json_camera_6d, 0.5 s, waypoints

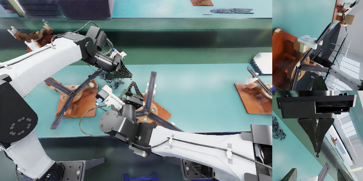R -26 -10 451, 4 -82 57, 55 -46 -69, 59. L -28 -65 488, 85 38 36, 51 -47 -72, 2. Camera 586, 2 -47 -88
{"right": {"position": [-0.026, -0.010, 0.451], "rotation": [-0.833, -0.344, -0.433, 0.552, -0.461, -0.695], "gripper": 0.059}, "left": {"position": [-0.028, -0.065, 0.488], "rotation": [0.101, -0.801, 0.590, 0.514, -0.466, -0.720], "gripper": 0.002}}

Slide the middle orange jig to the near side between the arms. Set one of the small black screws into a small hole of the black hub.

{"right": {"position": [-0.020, -0.016, 0.465], "rotation": [-0.873, -0.332, -0.358, 0.482, -0.474, -0.737], "gripper": 0.060}, "left": {"position": [-0.028, -0.065, 0.486], "rotation": [0.100, -0.798, 0.594, 0.519, -0.468, -0.716], "gripper": 0.000}}
